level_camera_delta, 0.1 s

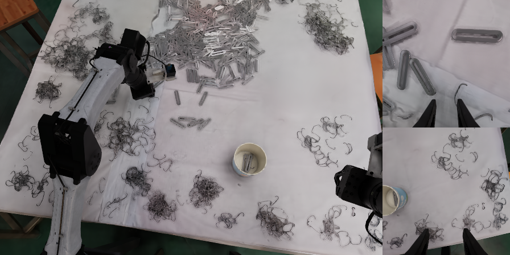R 355 541 82, 13 92 37, 94 0 -33, 45. L -129 732 408, 24 96 15, 27 8 -96, 28. Camera 761, 1 93 35, 100 -1 0

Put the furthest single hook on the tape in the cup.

R501500502501500500499 L501498500500500499493
